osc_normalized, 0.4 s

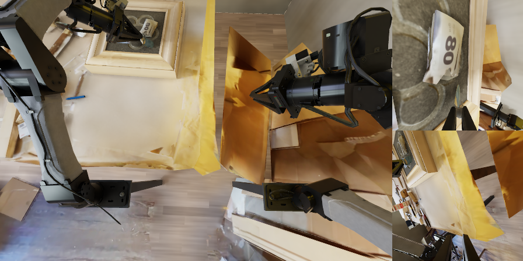R 253 -148 180, 30 58 -76, -37 -66 -65, 15. L 521 210 88, 12 -75 -65, -6 -65 75, 8. Camera 56 -1 564, 26 1 -97, 2 -100 -1

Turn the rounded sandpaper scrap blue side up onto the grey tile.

[0.000, 0.000, 0.000, 0.000, 0.000, 0.000, 0.70, 0.003, 0.031, -0.018, 0.052, -0.002, -0.002, 0.54]
